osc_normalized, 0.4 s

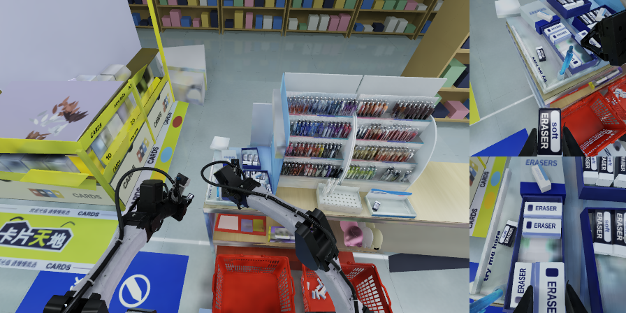R 481 42 117, 69 3 -72, 2 -100 -3, 27. L 372 214 186, 66 -42 -62, -53 -85 1, 20. Camera -62 42 892, 68 -1 -74, -1 -100 0

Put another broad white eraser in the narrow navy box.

[0.003, 0.000, -0.080, -0.017, 0.021, 0.003, 0.65, 0.000, 0.000, 0.000, 0.000, 0.000, 0.000, 0.79]
